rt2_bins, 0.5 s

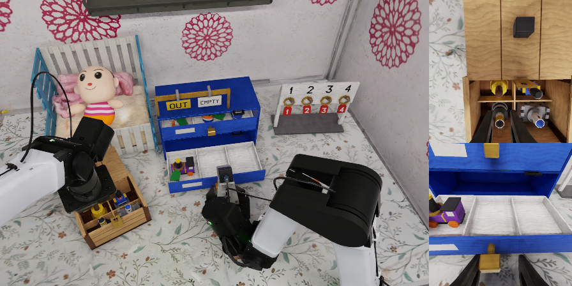R 334 -102 36, 95 -5 -32, -5 -100 3, 45. L 319 200 100, 32 13 -94, 35 -94 0, 21. Camera -119 2 745, 65 -12 -76, -18 -98 0

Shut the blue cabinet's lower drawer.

0 127 128 128 126 128 127 128 128 128 128 128 128 128 195
